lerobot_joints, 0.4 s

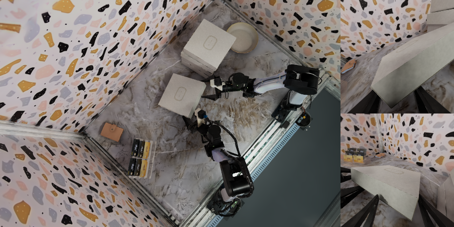R joints 25 110 41 55 -16 -3, 418 -61 108, 74 64 -21, 65 -76 1, 79. L joints -38 111 36 59 -29 9, 397 88 76, 95 -15 -26, -22 -93 -28, 58. Camera 367 282 1164, 10 -13 -99, -79 -62 0
{"right_j1.pos": 25.1, "right_j2.pos": 110.1, "right_j3.pos": 41.2, "right_j4.pos": 55.4, "right_j5.pos": -15.8, "right_j6.pos": -3.3, "right_grip.pos": 84, "left_j1.pos": -38.0, "left_j2.pos": 111.3, "left_j3.pos": 35.7, "left_j4.pos": 58.6, "left_j5.pos": -28.5, "left_j6.pos": 8.8, "left_grip.pos": 61}

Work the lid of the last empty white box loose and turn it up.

{"right_j1.pos": 25.5, "right_j2.pos": 109.6, "right_j3.pos": 40.6, "right_j4.pos": 52.1, "right_j5.pos": -9.3, "right_j6.pos": -2.8, "right_grip.pos": 85, "left_j1.pos": -38.0, "left_j2.pos": 111.5, "left_j3.pos": 35.8, "left_j4.pos": 59.1, "left_j5.pos": -28.5, "left_j6.pos": 8.6, "left_grip.pos": 60}
